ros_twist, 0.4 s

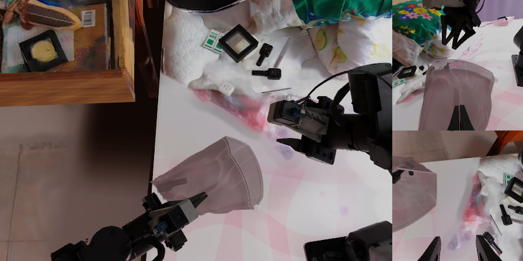R 240 -183 169, 36 57 -74, 91 -38 15, 44. L 142 -12 150, 41 -90 -15, -91 -39 -15, 3. Camera 67 7 815, 29 -4 -96, -15 -99 0

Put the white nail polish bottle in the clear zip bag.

right_twist: {linear: {x: 0.114, y: 0.019, z: -0.040}, angular: {x: 0.10, y: 0.01, z: -0.34}}
right_gripper: {position: 0.051}
left_twist: {linear: {x: 0.000, y: 0.002, z: 0.000}, angular: {x: 0.00, y: 0.00, z: 0.00}}
left_gripper: {position: 0.000}
